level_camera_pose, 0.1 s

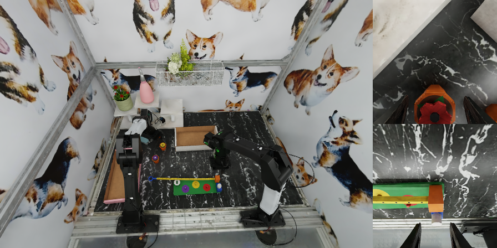R 172 803 340, 1 95 -30, 100 0 4, 36. L -199 859 631, 30 91 28, 71 -1 -70, 69. Camera 895, 0 76 65, 100 0 0
R543701335501595470600500504036 L450715408530591528571499430069

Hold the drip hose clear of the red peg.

R543700335501596471600500504036 L450715408530591528571499430070
